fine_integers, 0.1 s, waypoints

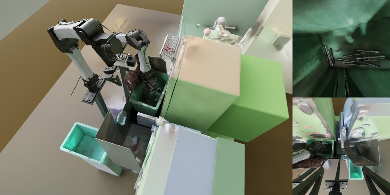R 276 -261 605, 47 -1 -88, -1 -100 1, 92. L 324 45 100, 13 21 -97, -24 -94 -24, 14. Camera 534 -695 1200, -17 50 -85, 95 31 -1
27625,-26111,60540,30364,-31,7529,9200,32387,4532,10023,-28812,3749,-1509,1448

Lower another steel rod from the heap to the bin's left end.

27617,-26108,60546,30364,-32,7530,9200,33139,1452,15225,-28446,6768,-1665,1394
